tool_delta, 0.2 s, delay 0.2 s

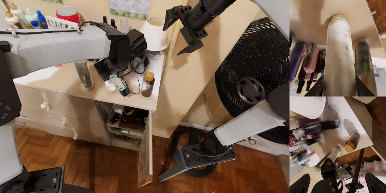R 119 273 417, -38 88 27, 57 46 -69, 91. L -110 424 410, -35 79 51, -76 7 -64, 46. Camera 557, 8 82 57, 100 -9 0

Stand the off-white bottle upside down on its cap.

R500500500500500500501 L505506508495497507455
